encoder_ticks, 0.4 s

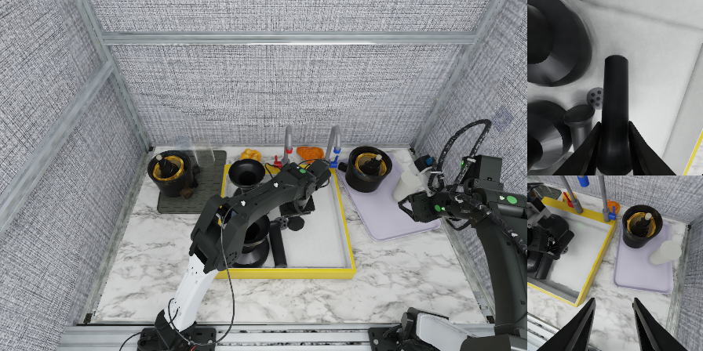R joints -14 64 71 -62 -22 -27, 280 -307 259, 60 23 -77, 34 -94 -1, 50. L joints -46 128 113 -64 -12 -55, 356 -20 95, 28 0 -96, 16 -99 4, 35. Camera -132 76 862, 64 0 -77, 0 -100 0
1891,2772,2853,1343,1798,1744,50,1523,3501,3334,1318,1913,1426,35

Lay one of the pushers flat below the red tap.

1891,2772,2853,1343,1798,1744,50,1548,3544,3332,1384,1803,1400,0
